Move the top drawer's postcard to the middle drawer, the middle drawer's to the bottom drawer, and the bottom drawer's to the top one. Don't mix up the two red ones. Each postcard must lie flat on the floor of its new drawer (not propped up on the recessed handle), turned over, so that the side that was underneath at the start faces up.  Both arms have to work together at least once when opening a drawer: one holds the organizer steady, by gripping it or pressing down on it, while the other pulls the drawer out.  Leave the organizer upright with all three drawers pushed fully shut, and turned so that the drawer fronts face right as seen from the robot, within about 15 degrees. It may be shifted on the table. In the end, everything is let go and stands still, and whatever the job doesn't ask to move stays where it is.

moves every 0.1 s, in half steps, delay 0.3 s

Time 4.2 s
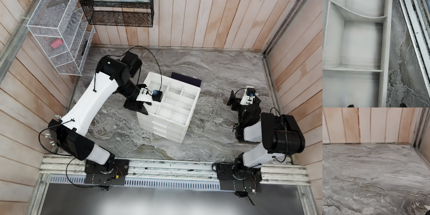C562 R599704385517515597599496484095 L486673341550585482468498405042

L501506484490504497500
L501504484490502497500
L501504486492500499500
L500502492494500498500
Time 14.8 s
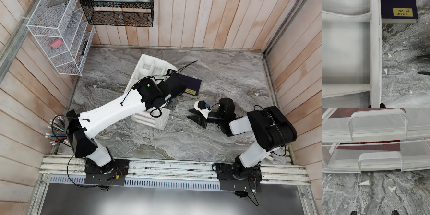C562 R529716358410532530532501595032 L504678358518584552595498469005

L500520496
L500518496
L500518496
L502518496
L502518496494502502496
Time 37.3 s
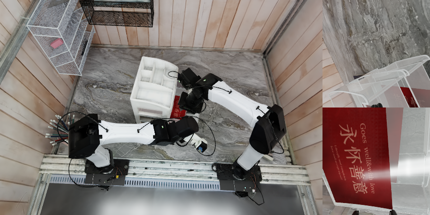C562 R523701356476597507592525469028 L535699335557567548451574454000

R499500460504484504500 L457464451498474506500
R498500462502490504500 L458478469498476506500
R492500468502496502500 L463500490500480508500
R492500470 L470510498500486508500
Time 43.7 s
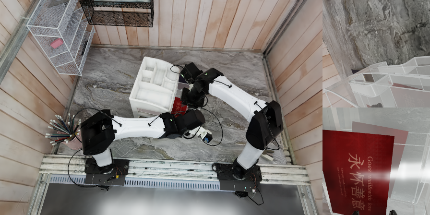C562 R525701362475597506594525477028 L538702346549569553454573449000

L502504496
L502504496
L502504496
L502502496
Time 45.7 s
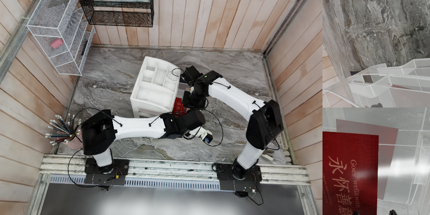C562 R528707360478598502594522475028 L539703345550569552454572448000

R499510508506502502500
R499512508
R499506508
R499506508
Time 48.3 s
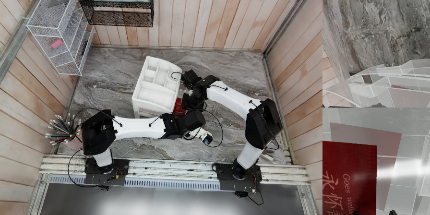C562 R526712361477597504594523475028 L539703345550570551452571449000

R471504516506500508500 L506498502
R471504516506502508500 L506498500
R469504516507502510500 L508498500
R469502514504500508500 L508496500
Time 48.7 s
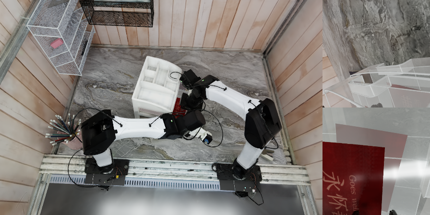C562 R525712361476597505594524476028 L539703345549570552452571449000

R471500512502500506500 L506498500
R473500510 L506496502
R475498510 L506496500
R478498505 L504496502
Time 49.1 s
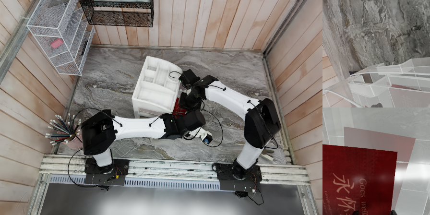C562 R523712363474596506593527476028 L539703345549570552453571449000

R482498505 L504496500
R484498505 L502496500
R484498505 L504496500
R484498503 L502496500
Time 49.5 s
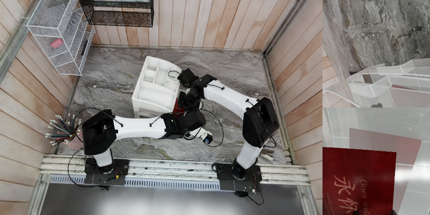C562 R522712363474596506593527476028 L539703345549570552453571448000

R484498505 L502496500
R484498505 L502496500
R484498503 L502496500
R486498503 L502496500
R486498503504500506500 L502498500
R486498503502498506500 L502498500
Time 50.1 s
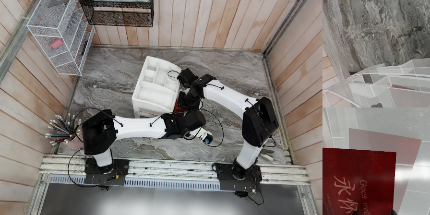C562 R522712363474596506593526475028 L539703345549570552453571448000

R486498503502498506500 L502496500
R486498503502498506500 L502498500
R486498503502498506500 L504498498
R486498503502498506500 L502498498
R486498503502498506500 L502498500
R486498503502498506500
R486498503502498506500
R486498503502498506500 L502498498
R486498503502498506500 L502498498
R486498503502498506500
R486488503505498510500
R488478503505498514500
R488470503507498524500
R488462503510498533500
R488456503513498541500
R486450503513498545500
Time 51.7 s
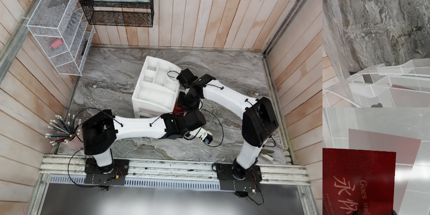C562 R522712363475597507593526475029 L539703345549570552453571448000

R484446503515496547500
R482442505517494547500
R480440505517494545500
R480440505517494543500
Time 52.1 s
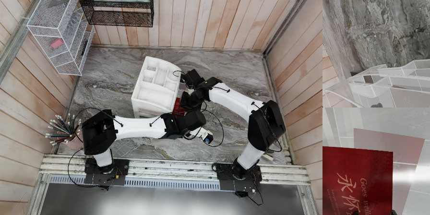C562 R522710363463593509589538473029 L539703345550569552454572449000

R478440507517494543500
R476438507519494545500
R472438508519494543500
R471438510519494541500
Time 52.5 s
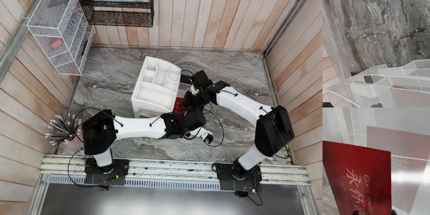C562 R522707363451586512582551474029 L539703345550569552454572449000

R471442510518494535492
R471446510516494531492
R471446510516494529491
R471446510516494529495 L504500494
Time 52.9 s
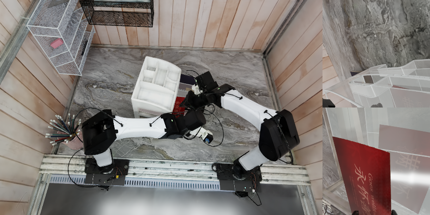C562 R521705363441580515576561475028 L539703346550569552454572448000

R472450508516494525492 L506500494
R474454508515494523493 L507498492
R484464505513494517492 L505500492
R500478502509498509495 L500504494
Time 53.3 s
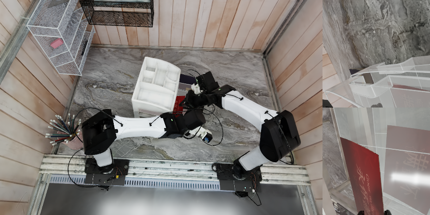C562 R519703364436576516572565476017 L538703346548570553453572448000

R510486499506500506490 L500504494
R514492497504500504493 L500504494
R514494497 L498504494
R514492497 L498504494
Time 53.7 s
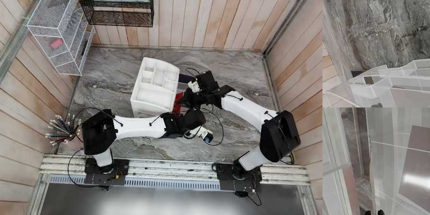C562 R515699365430570517567572481005 L539702346550569553454572448000

R512492497 L498504494
R512492497 L498504496
R512492497 L498504496
R510492495 L498502496
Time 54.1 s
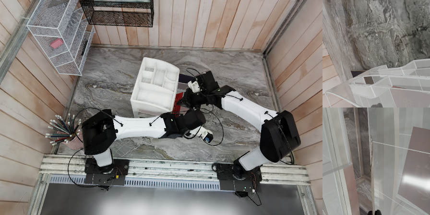C562 R515700365430569517567572483002 L539702346550569553454573448000

R506492496
R504492498
R502494500 L498502504
R500494500
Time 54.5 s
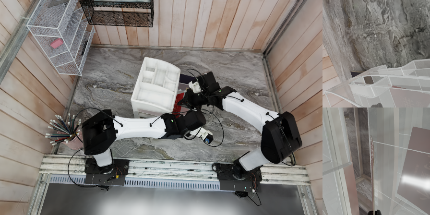C562 R516699364430569518567572483001 L539703345550569552453572449000

R500494500
R500496500
hold
hold
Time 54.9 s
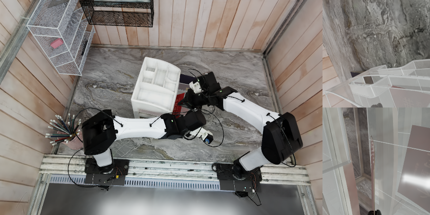C562 R517699364429569518566573482002 L539703345550569552453572449000

hold
hold
hold
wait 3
R504496502 L496488500
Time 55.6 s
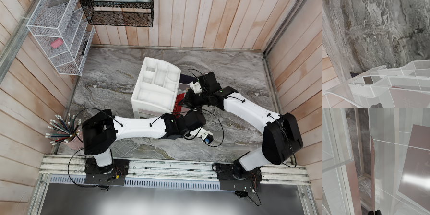C562 R517699364429568518566573482002 L540703345550569552453572449000

R508492500 L496476496502502500500
R510490499 L491452491
R512490499 L487426485
R512494497 L470402462507500492500
R512496495 L454388441513498487500
R516492495 L429398424515494487500
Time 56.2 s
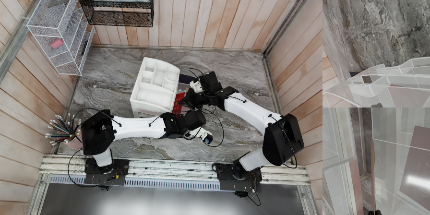C562 R517697364429567519565574483002 L538701344549571551452571448000

R520486495 L413414425517486489500
R534472492 L410432445506470476540
R543460489 L418434463496456460540
R553438489504502508499 L433432492480440437528
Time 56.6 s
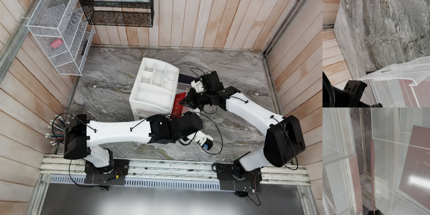C562 R519696364429568519565574483002 L535681332560563549457577453000

R559426488509504517499 L448426507467432420500
R562410490516510537499 L457424519456426405500
R560406490519514551499 L463418520449424391500
R540398492522520561499 L468418526440428381526
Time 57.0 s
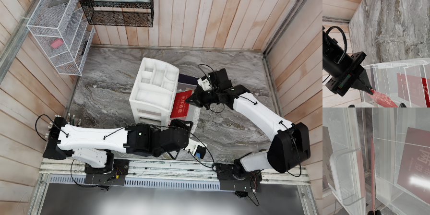C562 R526689364427565522563576483002 L526668322566552554482581444041

R518376497524524565499 L470422532434434376526
R496362502526528563499 L470428536432442378514
R488354507524530561499 L472432536432448380500
R487362511522534557499 L474436538428452378500
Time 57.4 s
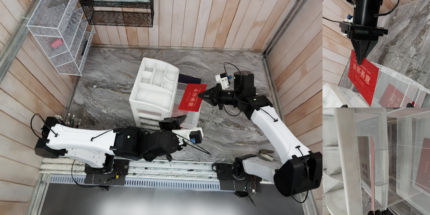C562 R537674362418543538542590487002 L522656322570535563536558427060

R491372517517536553499 L474440540426454374500
R499400522511534543499 L473454552422458377500
R506422526506532536499 L472466560422462381500
R510456527501526524499 L470480572418468381500
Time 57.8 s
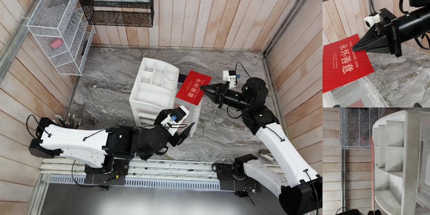C562 R535653359415512551514599499002 L519646325571518568569500427067

R509478523499518514499 L472490572414478377500
R509492521499514508499 L476496570416484381500
R507498518498510504499 L482498561421490383500
R505500516498508504499 L489498545436494404500
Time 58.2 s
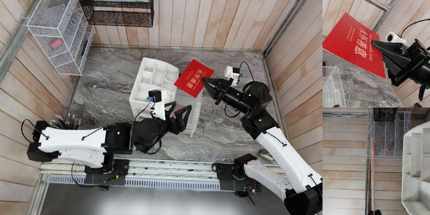C562 R534641360420497560498600503002 L516641334566507575561437453067

R505502514498508502499 L492502535449496423500
R503504512498506502499 L493500520467496450500
R501506510 L493500512482496469500
R498506506 L493504508491494485500
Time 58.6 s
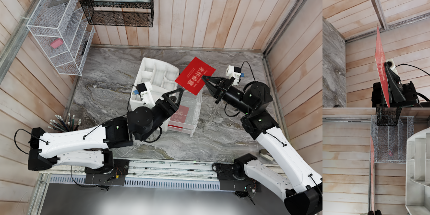C562 R535640361422495562496600504002 L513642344563503578521403486067

R498504502 L491506509496494492500
L491508511498492496500
L491508511500492498500
L491508511500492498500
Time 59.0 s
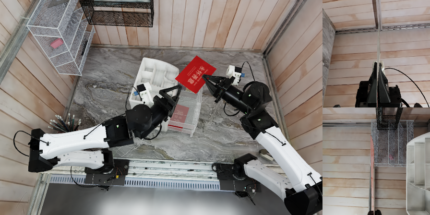C562 R535641362423495564495600503002 L513641344564501576505400497067

L491504509500494500500
L492500506
L494498504
L496498502
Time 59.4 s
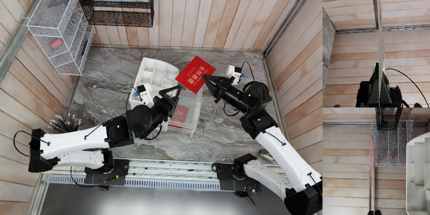C562 R535641362423495564495600503002 L513642345564501577504400498067

hold
hold
hold
hold
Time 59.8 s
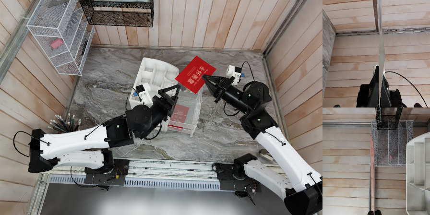C562 R535641362423495564495600503002 L512642345562501578504400498067

L504498506
L509498513
L518494529
L530490538
L541482544
L545474541504508496500
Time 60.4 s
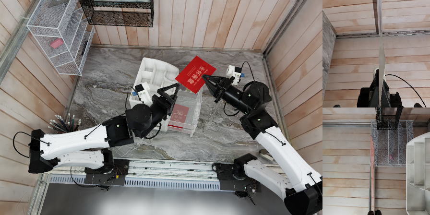C562 R535641362423495564495600503002 L512642347561501580504400498067

L540474530504508496500
L533476520504510496500
L524478506504510496491
L518480501504508496491
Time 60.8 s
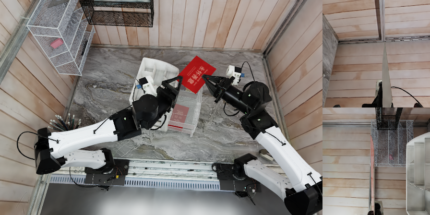C562 R535641362423495564495600503002 L515643356558503581506400499067

L516484497504506498476
L516488497504506498480
L514490497504506500471
L514492497502506500481
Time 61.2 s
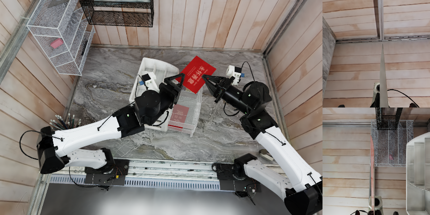C562 R535641362423495564495600503002 L517642358560502580505400499050

L514496497502506500477
L514496499502506500487
L514496499502504500486
L514500499502504502493
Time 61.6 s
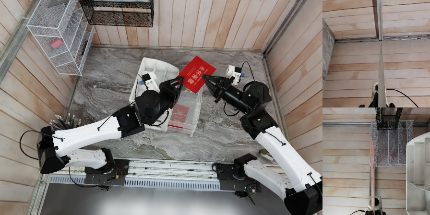C562 R535641362423495564495600503002 L517642358560502580504400499015

L514500499
R500494500 L514496497498504496500
R500494500 L512496497498504494500
R500492500 L512496497498504494499
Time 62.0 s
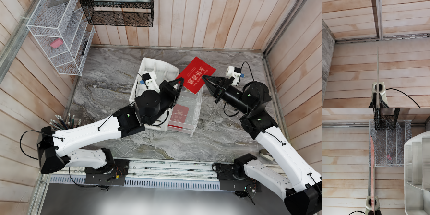C562 R535642362423496564496600502002 L517641358560501580506400497002

R500492500 L512494497498504494499
R500492498 L512494497498504494499
R498492498 L510494495498504496499
R498494498 L508494496498504496499
R498492496 L508494496498504496499
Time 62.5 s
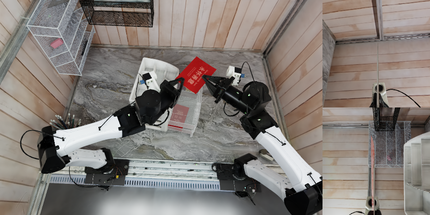C562 R536642363424496565496600501002 L518642359560501580507400497002

R498492496502498502527 L508494496498504496499
R498494496502498502527 L506496496498504496499
R507496488502498500540 L504496496
R517502483500498500525 L496494498
R542508465498500498515 L494494498
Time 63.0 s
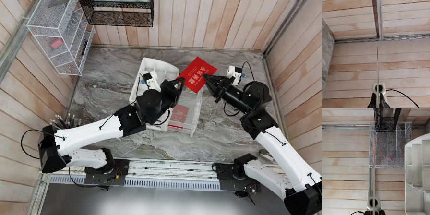C562 R536641363424495565496600502017 L519642359561502580505400499002

R563520454 L494494500
R558542458503494488480 L490494495511498511499
R540560465511486477480 L487494491517498523499
R503592490531474458488 L477494477535496552499
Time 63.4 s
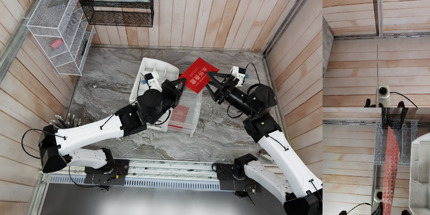C562 R539638358424491564494600508051 L519642358562502579503400500002

R481610509553464443500 L470496466549494577499
R467610516572460435500 L461500460560490596499
R467602518584458435500 L456502463567486608499
R469592516596456432500 L454510467569484614499
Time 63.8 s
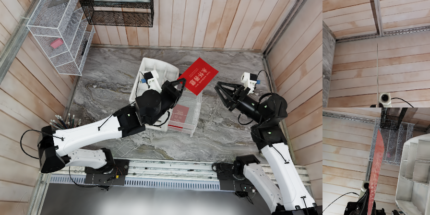C562 R547645354421492560505598519032 L519640356563501578515402490002

R471594516604456431500 L452516471569482618499
R473592516604456431500 L448516471572482624499
R473588518602456433500 L446516471574482628499
R473590520598458434500 L440518478568490630499
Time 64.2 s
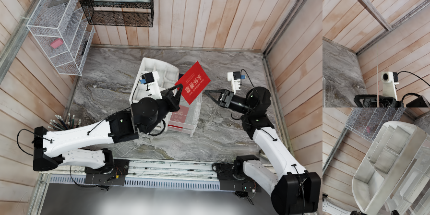C562 R540663358409504541527581552032 L515637348561503579554426461002

R473602518594456434500 L437522486560496630499
R481594511573466443500 L430532494547504637499
R490578507553476455500 L428546495537512644499
R500550500532486470500 L428560495529516648499
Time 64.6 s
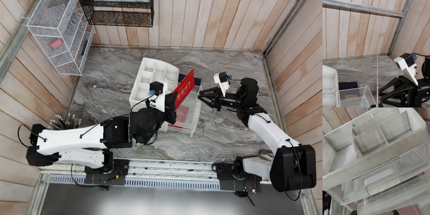C562 R535676362406518528532535588032 L510637341556507582582481446002

R504530500515492481500 L430574494523518651499
R504522500501498490500 L432582494519520651499
R504518500494500494500 L429582492517522649499
R504518500490502495500 L427582493517522645499
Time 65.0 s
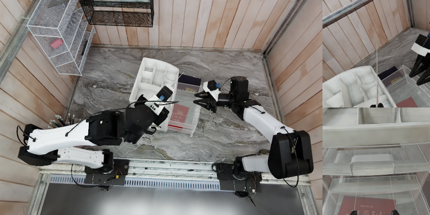C562 R532685362407529522524501597032 L501636340552524582573539443002

R504516500488502495500 L424576495517522639499
R502514500488502497500 L436576504513516609499
R502508500492500499500 L449574515513510581499
R502506498 L463568522509504552499
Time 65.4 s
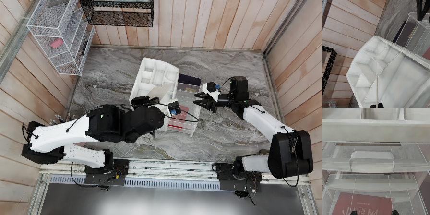C562 R533686362408531522523497597032 L494645339537547580527577442002

L476566528508500534499
L486548527507498518499
L494536524506500508499
R500496502 L497524518504500506499
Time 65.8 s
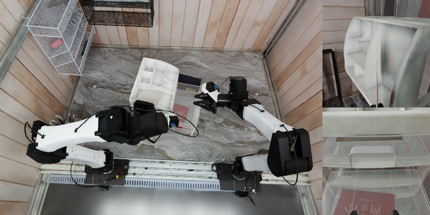C562 R533688362408533521523501597032 L489657340523556580490583445002

L497520514
L497516508
L492518506500498506499
L490518505500498506514
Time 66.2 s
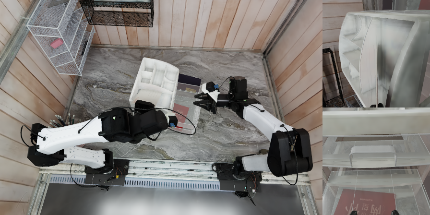C562 R533688362408533521523501597032 L489660343523555581489584446002

L490518507500496506513
L490518505500496506524
L488518505500496506515
L488510499500498506513
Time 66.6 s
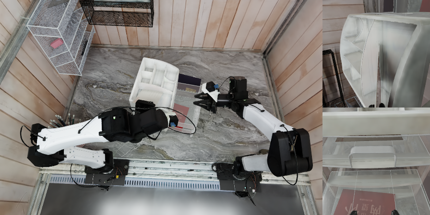C562 R533688362408533521523501597032 L489660343523554581489584447009

L489500491500498504505
L486484475
L484472463
L481458451
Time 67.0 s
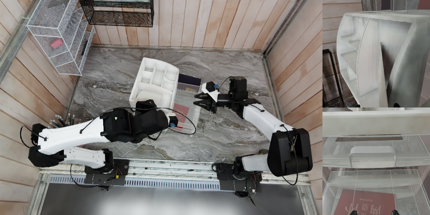C562 R533688362408533521523501597032 L489662343522555580488583446031

L475458451504492502500
L472470462504490504500
L469478478504490506500
L470486494506490506500
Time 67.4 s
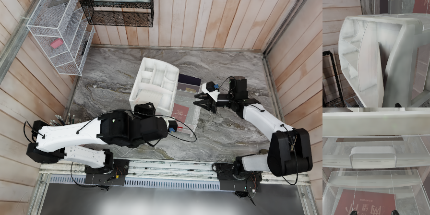C562 R533688362408533521523501597032 L489658337525556579487583445032

L478486499506492504500
L486488503506494504500
L492488502506496502500
L494488502506498502500
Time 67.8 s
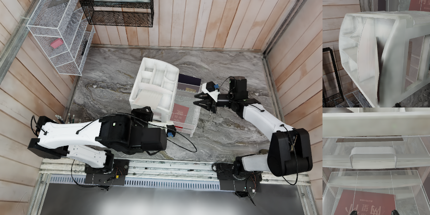C562 R533688362408533521522501597032 L486656332522557579488582444032

L496488502506498502500
L496490502506498502500
L498492502
L498496502
